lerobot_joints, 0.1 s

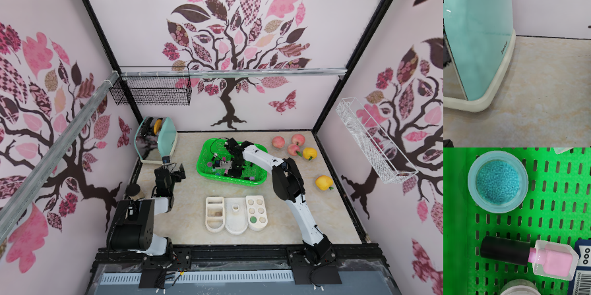R joints 35 140 118 -61 -9 -48, 398 9 24, 3 20 -98, 99 -12 0, 43. L joints 0 86 22 44 -4 -1, 392 323 118, 94 9 -32, 10 -100 0, 94. Camera -132 65 887, 64 0 -76, -1 -100 -1
{"right_j1.pos": 35.3, "right_j2.pos": 139.6, "right_j3.pos": 118.2, "right_j4.pos": -61.0, "right_j5.pos": -8.6, "right_j6.pos": -47.5, "right_grip.pos": 46, "left_j1.pos": 0.2, "left_j2.pos": 85.7, "left_j3.pos": 22.4, "left_j4.pos": 44.0, "left_j5.pos": -4.1, "left_j6.pos": -1.3, "left_grip.pos": 100}

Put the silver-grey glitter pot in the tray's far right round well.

{"right_j1.pos": 35.1, "right_j2.pos": 139.2, "right_j3.pos": 117.8, "right_j4.pos": -60.8, "right_j5.pos": -9.0, "right_j6.pos": -47.9, "right_grip.pos": 46, "left_j1.pos": 0.2, "left_j2.pos": 85.7, "left_j3.pos": 22.4, "left_j4.pos": 44.0, "left_j5.pos": -4.1, "left_j6.pos": -1.3, "left_grip.pos": 100}
